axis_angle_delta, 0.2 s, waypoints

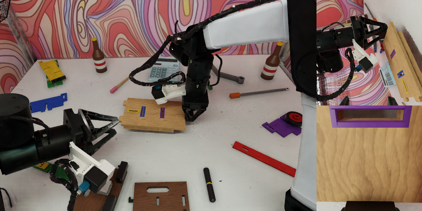R 313 -119 58, 2 5 -100, 100 -8 2, 40. L 168 77 163, 57 -77 -28, -1 34 -94, 37. Camera -127 -34 495, 74 2 -68, 0 -100 -3

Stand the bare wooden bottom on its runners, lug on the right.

right position: -0.5 -0.9 -2.3; rotation: -0.95 0.28 0.12 3.7; gripper: 0.0
left rotation: -0.33 0.91 0.26 0.1; gripper: 3.8
